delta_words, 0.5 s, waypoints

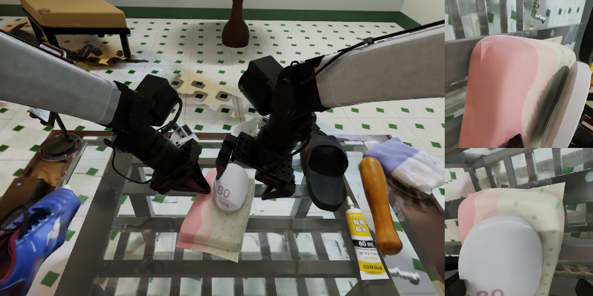R 50 402 327, -33 94 7, 91 34 -23, 94. L -21 422 331, 67 74 -6, 74 -67 3, 0. Camera 480, 2 69 73, 100 -3 0

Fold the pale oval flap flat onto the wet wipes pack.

R right 8 up 2 near 1 tipnear 1 cw 1 tipright 3 open 1 L left 10 up 6 near 1 tipaway 0 open 1
